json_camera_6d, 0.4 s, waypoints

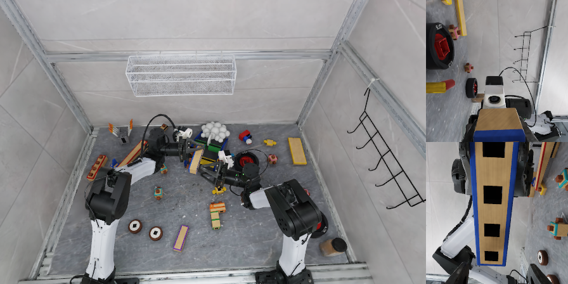R -37 113 848, -97 -22 8, -6 58 81, 54. L -49 32 901, 100 0 6, 5 -61 -79, 31. Camera 912, 2 -61 -79
{"right": {"position": [-0.037, 0.113, 0.848], "rotation": [0.223, -0.786, 0.576, -0.059, 0.579, 0.813], "gripper": 0.054}, "left": {"position": [-0.049, 0.032, 0.901], "rotation": [-0.036, -0.790, 0.612, 0.054, -0.613, -0.788], "gripper": 0.031}}

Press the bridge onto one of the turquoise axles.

{"right": {"position": [0.023, 0.130, 0.837], "rotation": [0.214, -0.823, 0.525, 0.161, 0.560, 0.813], "gripper": 0.056}, "left": {"position": [-0.049, 0.032, 0.901], "rotation": [-0.028, -0.787, 0.616, 0.044, -0.617, -0.786], "gripper": 0.000}}
